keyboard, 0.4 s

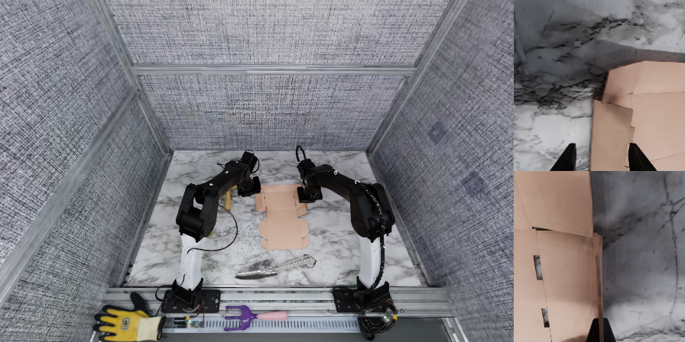R 227 857 522, 0 99 13, 100 -1 7, 2. L -13 827 550, 28 94 20, 94 -31 11, 40. Camera 881, 0 77 64, 100 0 0

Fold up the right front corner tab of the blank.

R> x2 L> a9 f2 w13 i1 q1 l4 x1
